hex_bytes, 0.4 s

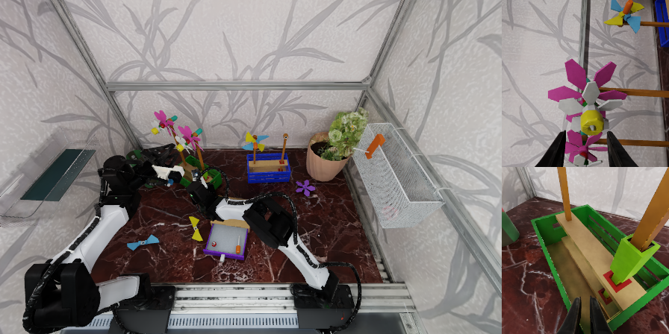R -231 787 556, -37 43 83, 91 0 41, 10. L -271 529 520, 59 -1 81, 5 100 -2, 36. Camera 878, 0 76 65, 100 0 0

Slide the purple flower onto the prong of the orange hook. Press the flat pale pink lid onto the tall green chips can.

7A9A4369377C6D16D1E6695992D7DD74C858682982
